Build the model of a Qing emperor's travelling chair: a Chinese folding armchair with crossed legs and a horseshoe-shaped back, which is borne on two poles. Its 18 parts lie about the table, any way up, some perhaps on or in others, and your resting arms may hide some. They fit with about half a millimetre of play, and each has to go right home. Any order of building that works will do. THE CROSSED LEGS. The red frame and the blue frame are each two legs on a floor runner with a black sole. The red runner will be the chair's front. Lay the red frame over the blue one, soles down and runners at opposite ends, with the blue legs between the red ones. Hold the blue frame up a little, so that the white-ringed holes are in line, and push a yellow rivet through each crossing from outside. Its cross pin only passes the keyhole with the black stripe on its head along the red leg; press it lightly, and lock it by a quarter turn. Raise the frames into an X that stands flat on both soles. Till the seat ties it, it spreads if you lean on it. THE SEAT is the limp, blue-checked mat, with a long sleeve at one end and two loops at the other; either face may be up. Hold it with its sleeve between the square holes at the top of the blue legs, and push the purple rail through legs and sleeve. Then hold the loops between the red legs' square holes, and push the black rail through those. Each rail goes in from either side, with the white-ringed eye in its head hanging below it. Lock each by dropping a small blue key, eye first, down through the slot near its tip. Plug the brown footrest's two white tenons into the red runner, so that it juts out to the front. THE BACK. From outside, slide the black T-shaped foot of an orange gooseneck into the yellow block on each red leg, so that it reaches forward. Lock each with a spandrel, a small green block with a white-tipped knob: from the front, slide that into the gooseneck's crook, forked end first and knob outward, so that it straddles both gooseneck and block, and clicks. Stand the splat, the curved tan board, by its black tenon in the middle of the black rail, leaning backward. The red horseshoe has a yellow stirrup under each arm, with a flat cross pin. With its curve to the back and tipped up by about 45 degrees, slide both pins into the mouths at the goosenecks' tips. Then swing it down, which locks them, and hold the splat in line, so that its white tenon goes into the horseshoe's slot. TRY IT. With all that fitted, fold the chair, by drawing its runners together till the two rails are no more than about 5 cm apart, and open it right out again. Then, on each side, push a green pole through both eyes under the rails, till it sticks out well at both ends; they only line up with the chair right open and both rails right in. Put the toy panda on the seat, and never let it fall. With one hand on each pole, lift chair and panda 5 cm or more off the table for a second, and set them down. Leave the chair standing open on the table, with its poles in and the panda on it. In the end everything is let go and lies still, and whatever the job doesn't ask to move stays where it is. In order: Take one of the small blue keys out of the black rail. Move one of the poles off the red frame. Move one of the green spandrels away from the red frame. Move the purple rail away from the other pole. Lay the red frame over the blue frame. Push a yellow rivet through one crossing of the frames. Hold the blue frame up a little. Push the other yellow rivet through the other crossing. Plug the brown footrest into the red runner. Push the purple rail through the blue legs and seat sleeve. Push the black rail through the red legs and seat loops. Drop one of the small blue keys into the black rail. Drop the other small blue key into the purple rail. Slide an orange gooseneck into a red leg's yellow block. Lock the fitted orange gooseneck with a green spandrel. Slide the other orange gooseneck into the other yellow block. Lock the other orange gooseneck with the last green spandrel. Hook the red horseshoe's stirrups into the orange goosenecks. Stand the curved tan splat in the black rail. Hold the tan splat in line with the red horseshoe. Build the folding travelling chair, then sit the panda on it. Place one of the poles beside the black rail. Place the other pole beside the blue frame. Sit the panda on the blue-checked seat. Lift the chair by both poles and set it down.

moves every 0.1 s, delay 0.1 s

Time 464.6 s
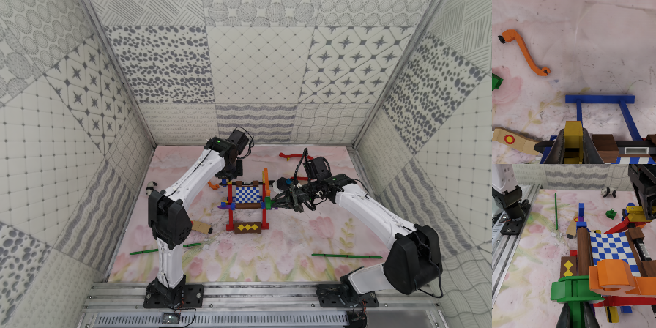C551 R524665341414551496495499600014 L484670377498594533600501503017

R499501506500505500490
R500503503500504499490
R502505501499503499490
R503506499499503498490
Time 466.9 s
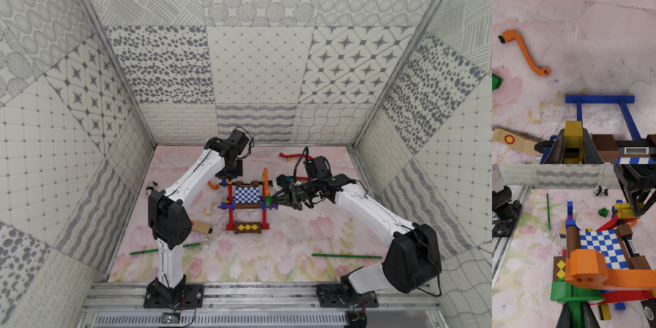C551 R524666345414551501500499600014 L484670377498594533600501503017

R498498507
R498497504
R498497503
R498497503
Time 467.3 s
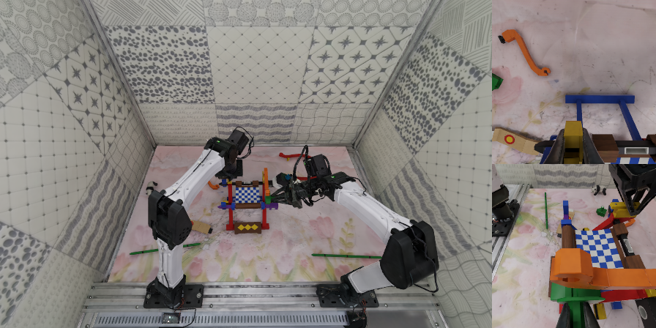C551 R524666346414551501500498600014 L484670377498594533600501503017

R498497503
R498498502
R499498501
R499498499
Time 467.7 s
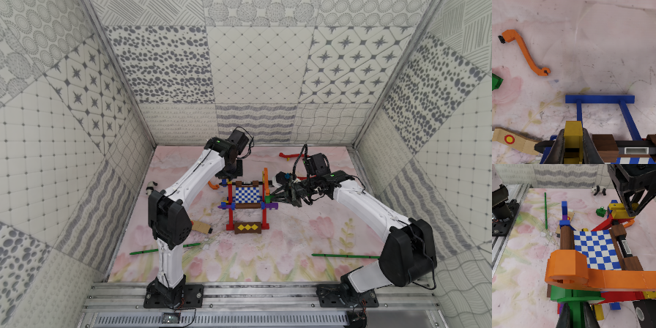C551 R524666347414551501500498600014 L484670377498594533600501503017

R499498499
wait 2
R499499494
R499499489
R499499485
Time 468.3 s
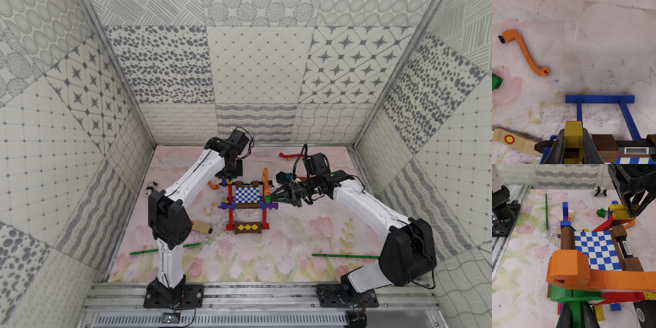C551 R524666347414551500499498600014 L484670377498594533600501503017

R500499483499501501490
R499499483
R499501487
R498502489
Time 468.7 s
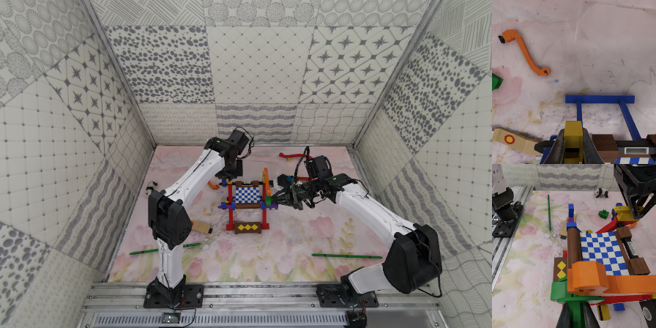C551 R524665344413550500499498600014 L484670377498594533600501503017

R497502489498502500490
R496502487498503499490
R497501487498503499490
R499502491499503499490
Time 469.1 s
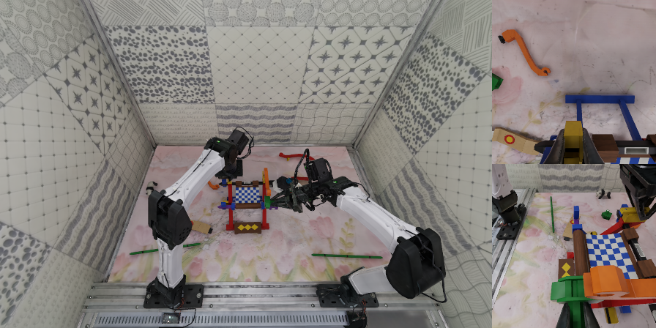C551 R523665341413549500499500600014 L484670377498594533600501503017

R500504496500503498490
R501506498500503498490
R501506499500503498490
R501506499500503498490
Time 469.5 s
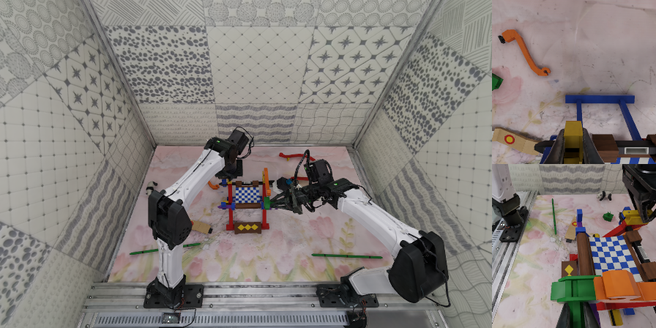C551 R523664339412548500500501600014 L484670377498594533600501503017

R501505498501503498490
R501504499501502498490
hold
R501501501
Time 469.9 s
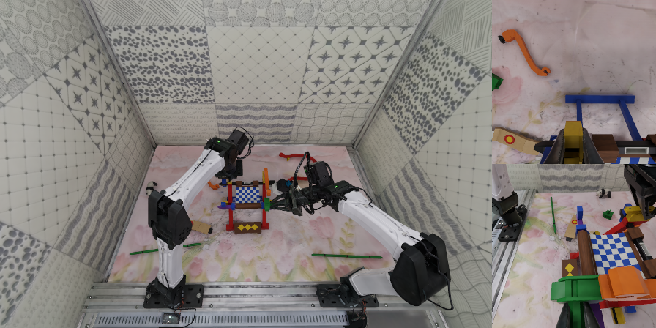C551 R523665339413549501501500600014 L484670377498594533600501503017

hold
hold
hold
hold
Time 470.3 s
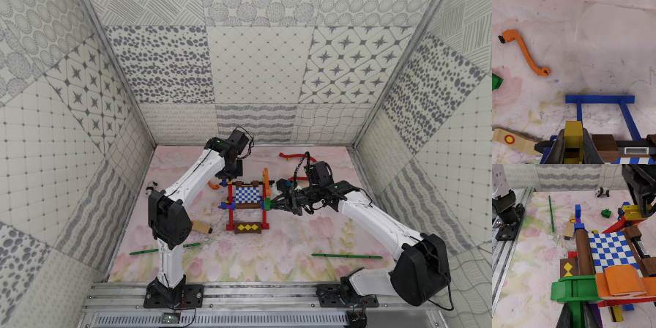C551 R523665339413550502502500600014 L484670377498594533600501503017

hold
R501500502
R502501505500498500490
R502501506
R503501509501497500490
R503499510501497500490
R503496511501497501490
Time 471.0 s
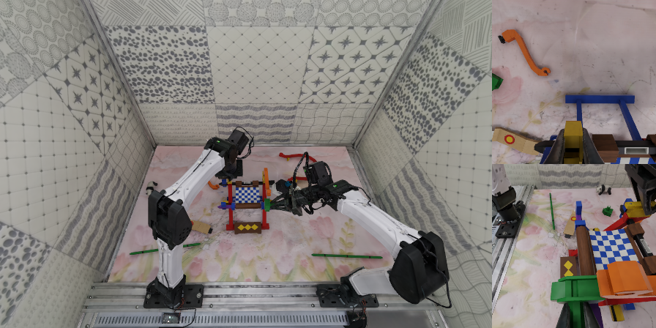C551 R523667340414551501501500600014 L484670377498594533600501503017

R501496507501497501490
R500496504500497501490
R500496502500497502490
R500496502
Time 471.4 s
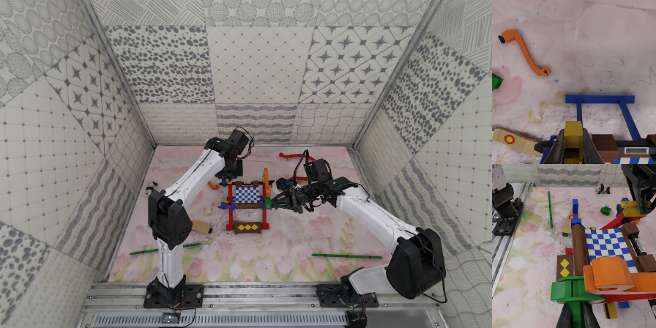C551 R524667341415552501500498600014 L484670377498594533600501503017

R500497503
R500497503
R499497502
R499497501
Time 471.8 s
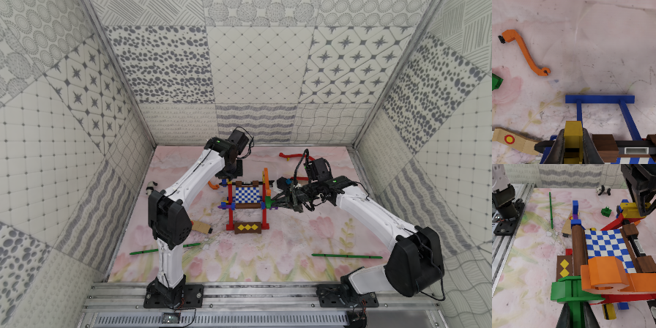C551 R524666342414551500499498600014 L484670377498594533600501503017

R499498500
hold
hold
hold
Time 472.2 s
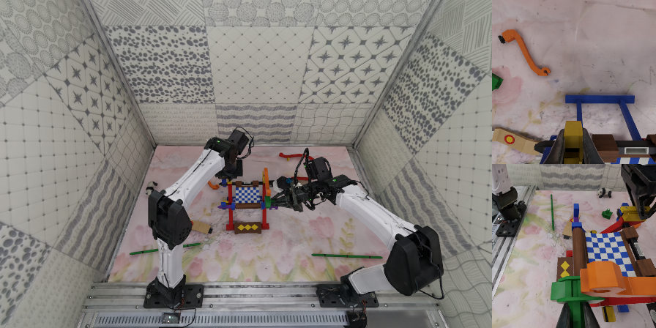C551 R524666342413550499498498600014 L484670377498594533600501503017

R501501502
R501500504
R501500505
R501500505
R500500506
R500500507
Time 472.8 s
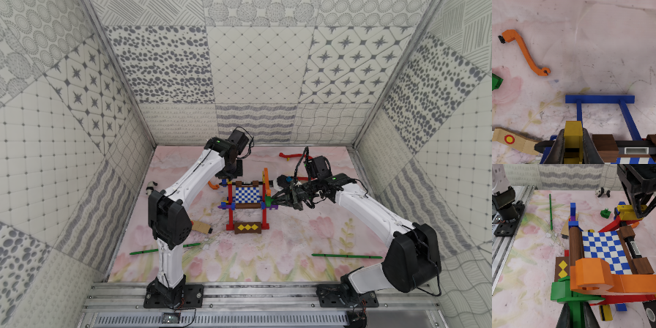C551 R524666343414550499498499600014 L484670377498594533600501503017

R500499508
R500499508
R500499507
R500500504
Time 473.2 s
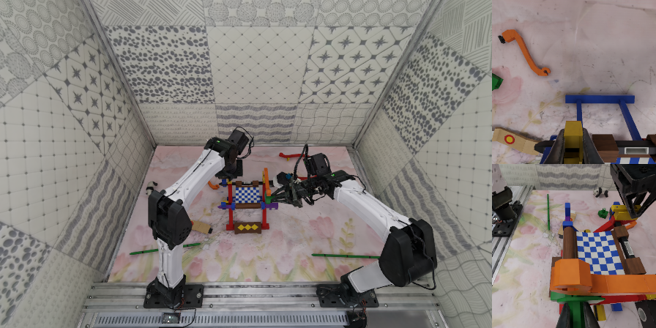C551 R524666346414550499498499600014 L484670377498594533600501503017

hold
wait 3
R500500503
R500500507
R500500511
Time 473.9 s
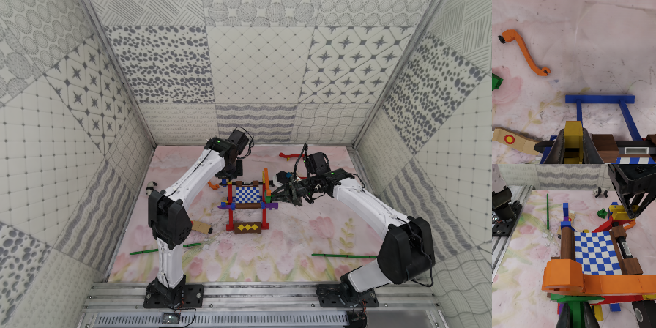C551 R524665348414550499498499600014 L484670377498594533600501503017

R500500512
R500500511
R500500511
R500500511
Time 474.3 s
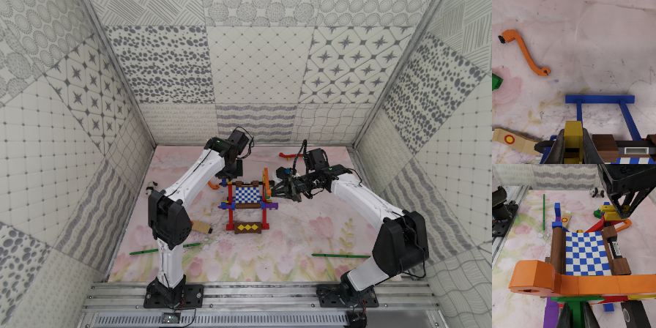C551 R524665351414550499498498600014 L484670377498594533600501503017

R500500511
R500500507
R500500506
R500500505
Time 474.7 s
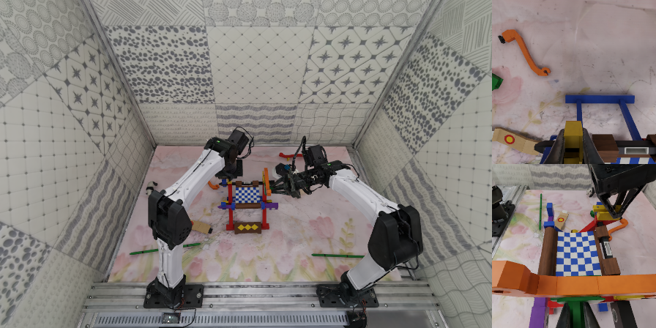C551 R524665355414550499498498600014 L484670377498594533600501503017

R500500506
R500500507
R499500508
R499500508
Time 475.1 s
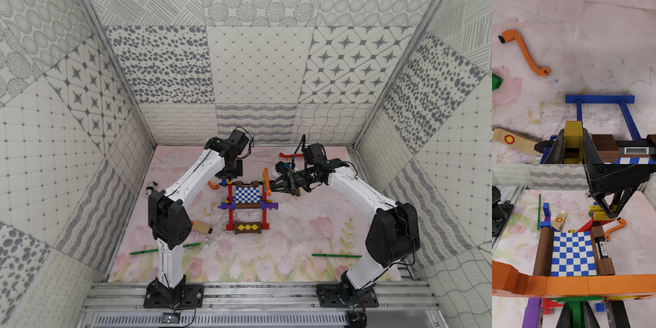C551 R524665357414550499498498600014 L484670377498594533600501503017

R500500504
hold
hold
hold
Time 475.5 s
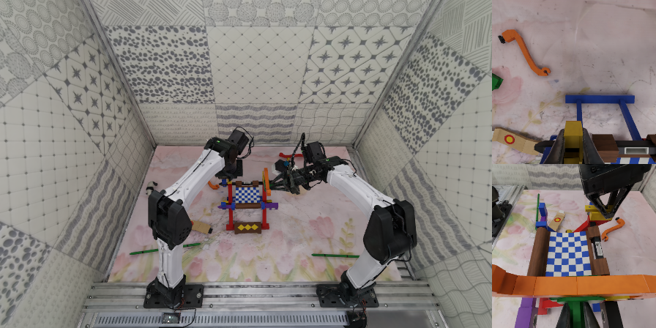C551 R524665359414550499498498600014 L484670377498594533600501503017

hold
R500500501499500501490
R500500503
R499500504499499502490
R499500505
R499500506
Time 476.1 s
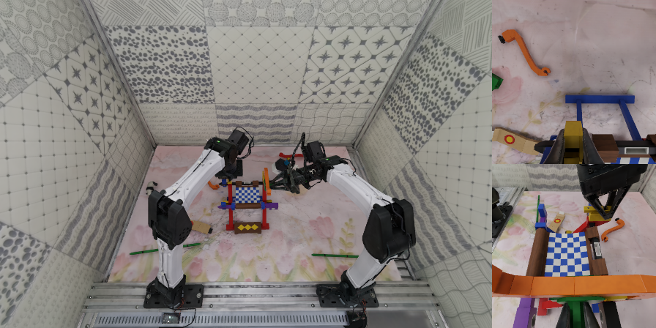C551 R524665360413549499498499600014 L484670377498594533600501503017

R500500506499499501490
R500500508
R500501509
R499500510
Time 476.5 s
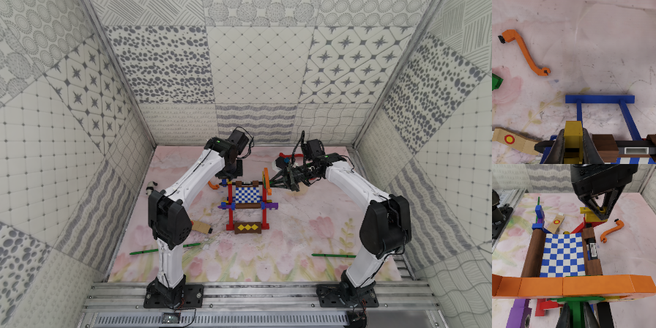C551 R524665362413548497497500600014 L484670377498594533600501503017

R499500510
R499500510
R499501511
R499501509
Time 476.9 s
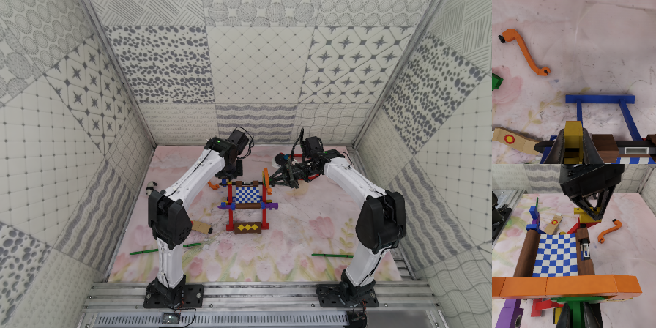C551 R524665365413548497497501600014 L484670377498594533600501503017

R499501509
R499500509
R499501508
R499501506
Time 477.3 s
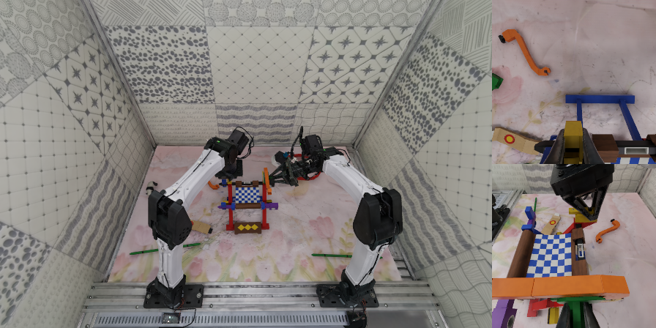C551 R524665368412548497497501600014 L484670377498594533600501503017

R500500503
R500500503
R500501503
R500500503
R499501503
R499500503
R500500503
R500500503
R499500503
R500500503
R500501503
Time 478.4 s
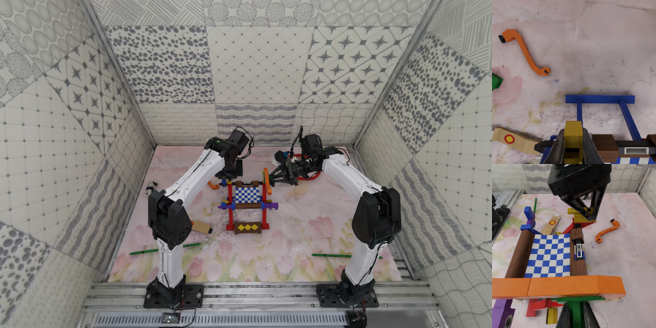C551 R524665368412548496497502600014 L484670377498594533600501503017

R500500503
R499500503502501500518 L500500500501500500516
R499500503502501500518 L500500500501500500516
R500501502501501500515 L500500500500500500514
R501503496497500499500 L496501498
R502504494496500498500 L494502497
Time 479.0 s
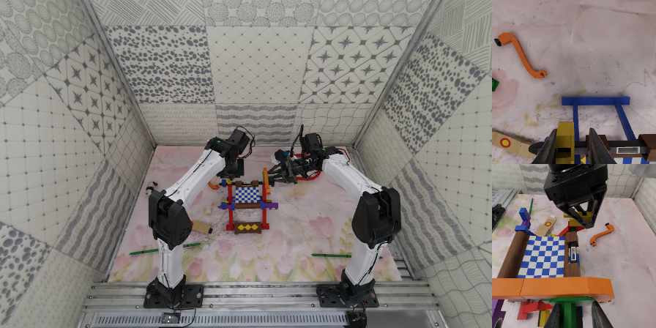C551 R523664370412547499497496600030 L486670378500594535600499503031

R502504495496500499500 L494502497
R512498495496500499500 L495491493
R521493496497500499500 L496480490
R529487497 L497469488
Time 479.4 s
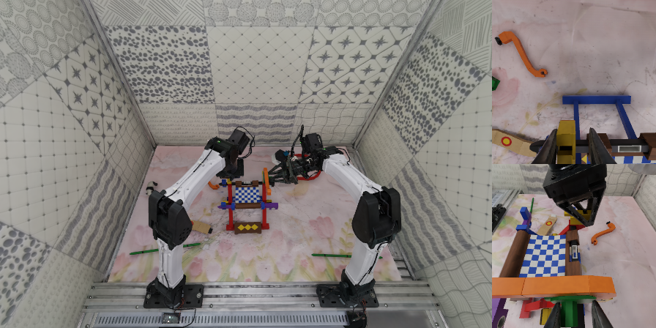C551 R524664370412547498497498600030 L485670378500594534600499503031

R530483496 L498466487
R519488493498498501500 L488481499500496501507
R508494490497497501500 L477497511499491501507
R500499488496497502500 L467508523499488500500
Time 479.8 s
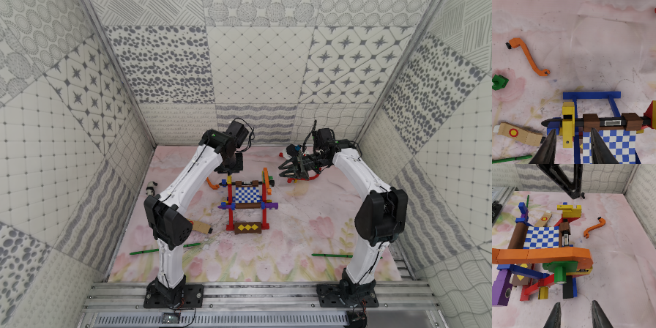C551 R534660373413549502500496600030 L485658376502593537600497502034

R497498490497497502500 L471509523499489500500
R497497493498497502500 L474511527500489499500
R497497493498497502500 L477513530501489498500
R497497495498498502500 L474515535502488497500
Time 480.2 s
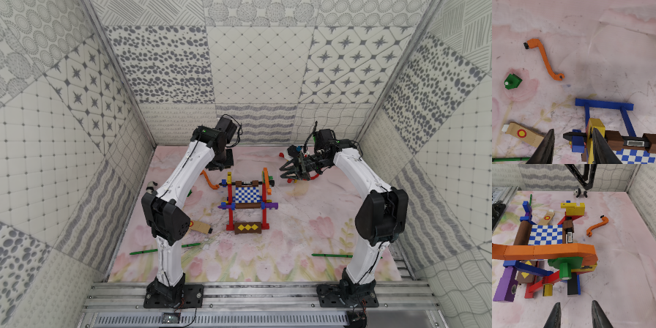C551 R535660371413549500499498600030 L475661382497594535599498514038

R497498496 L478513529502490497500
R498498498 L481519527501491498500
R498499499 L485526525500492498500
L484536527499491499500
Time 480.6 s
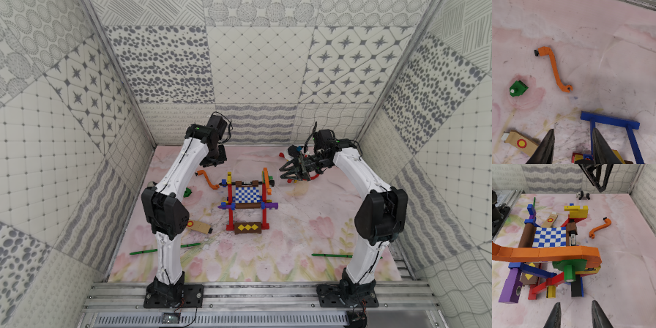C551 R535660370412548499498500600030 L467664388495593535597497523038

L486534521498493499500
L485537520497493499500
L486538520497493499500
L484544522497492499500
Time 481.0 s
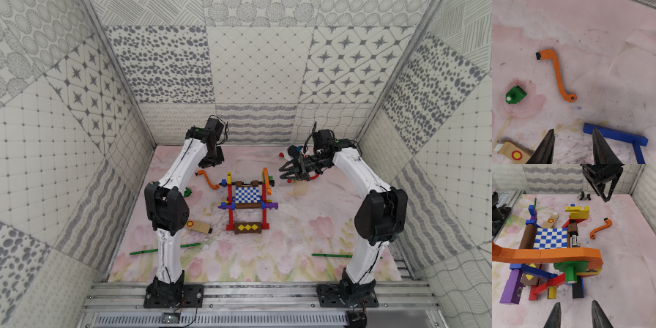C551 R534660370412548498498500600030 L463673394494594533596496529038

L487539517497493500500
L486540516496493500500
L486539518497493500500
L484542519497493500500
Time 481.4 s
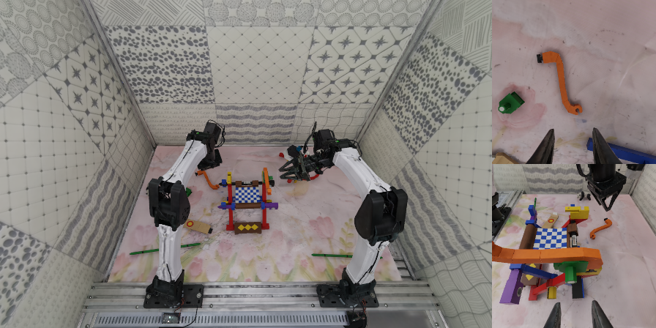C551 R534660370412548498498500600030 L459683398492595529594498534038

L485537516497494500500
L487533514497494500500
L489529512498495499500
L490528511498495499500
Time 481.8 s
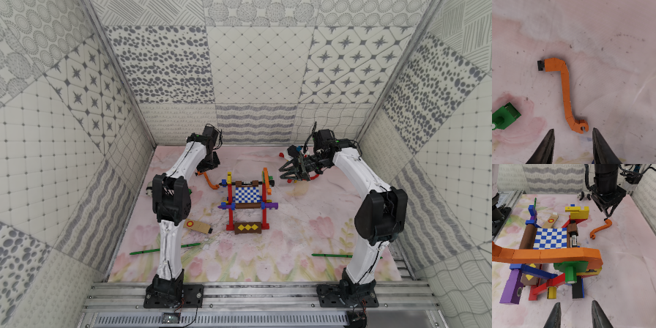C551 R534660370412548498498500600030 L455693402490596526592499538038

L490524511498495499500
L491522509498495500500
L492519508498496500500
L493516508499496500500
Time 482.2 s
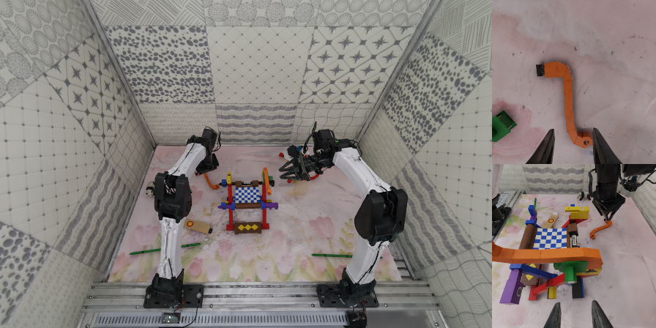C551 R534660370412548498498500600030 L454699404490597523591500541038

L493513509500496500500
L492513509500496500500
L492514508499496500500
L492513507499497500500
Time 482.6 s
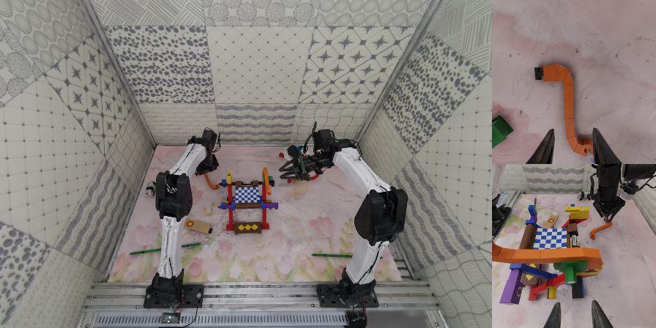C551 R534660370412548498498500600030 L453701405489597523591500542038

L493511506499497500500
L495509504
L496507504
L496507504
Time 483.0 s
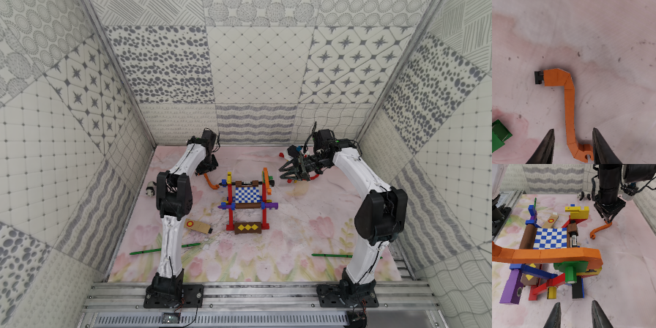C551 R534660370412548498498500600030 L452702406489597523590500543038

L496507504
L496507503
L497505501
L498502501
